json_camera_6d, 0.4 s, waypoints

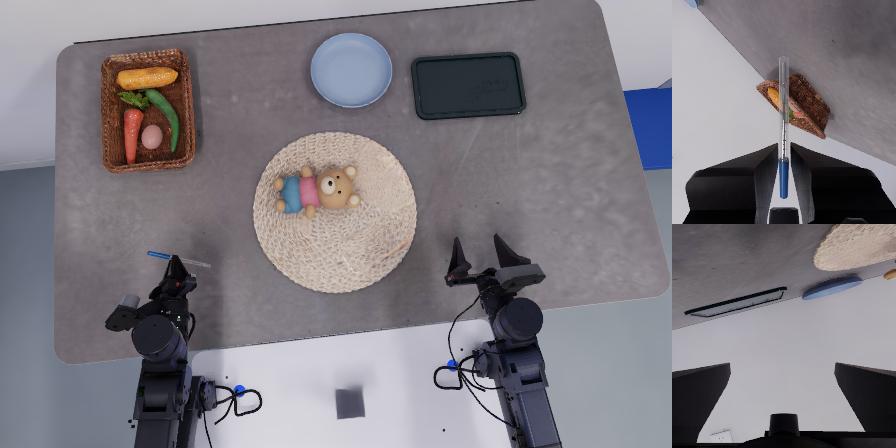R 282 35 897, -19 -89 41, -96 7 -28, 88. L -309 73 858, -16 -83 53, -63 50 59, 7. Camera 1012, 1 -20 -98
{"right": {"position": [0.282, 0.035, 0.897], "rotation": [-0.221, 0.443, 0.869, -0.957, 0.075, -0.281], "gripper": 0.088}, "left": {"position": [-0.309, 0.073, 0.858], "rotation": [0.756, 0.241, 0.608, -0.634, 0.500, 0.590], "gripper": 0.007}}

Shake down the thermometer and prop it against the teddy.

{"right": {"position": [0.282, 0.035, 0.897], "rotation": [-0.221, 0.443, 0.869, -0.957, 0.075, -0.281], "gripper": 0.088}, "left": {"position": [-0.309, 0.073, 0.856], "rotation": [0.502, 0.391, 0.771, -0.849, 0.393, 0.353], "gripper": 0.000}}
